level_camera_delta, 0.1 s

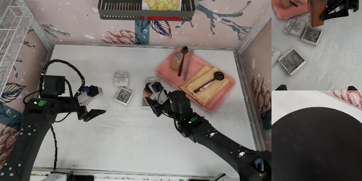R 61 725 325, -60 45 66, 74 0 67, 44. L -145 660 264, 78 57 26, 31 1 -95, 71. Camera 882, -1 90 44, 100 1 0

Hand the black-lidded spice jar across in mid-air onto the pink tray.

R548513562499548500494 L470509506496479502501
